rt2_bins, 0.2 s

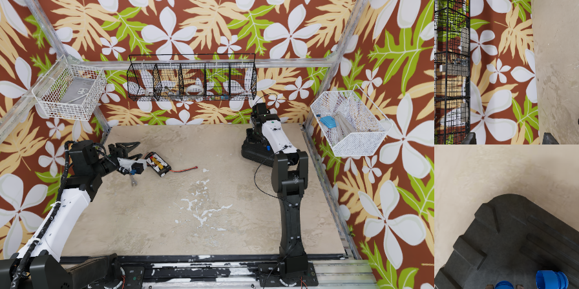R 557 -250 97, 42 3 -91, 10 -100 2, 14. L 368 229 269, 76 -57 -31, -34 6 -94, 44. Camera -124 -64 874, 65 0 -76, -2 -100 -1

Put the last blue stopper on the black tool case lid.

0 128 128 128 127 128 127 255 128 128 128 128 128 128 134
